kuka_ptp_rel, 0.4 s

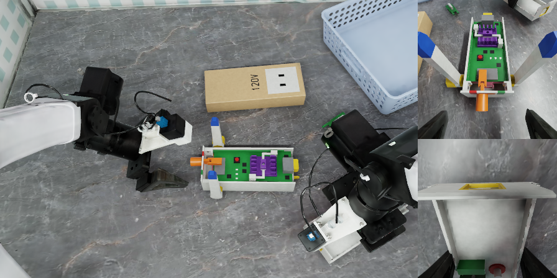R joints 34 89 48 -48 -1 -90, 204 -169 37, 0 2 -100, 84 55 1, 72. L joints -9 104 55 -31 50 78, 300 132 64, 1 -77 -64, -100 -1 0, 89. Camera -1 5 713, 47 11 -88, 6 -99 -9

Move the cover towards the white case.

R: PTP_REL {A1 -0.05, A2 0.12, A3 0.09, A4 -0.06, A5 0.00, A6 -0.10}
R: GRIP(61.9)
L: GRIP(89.6)
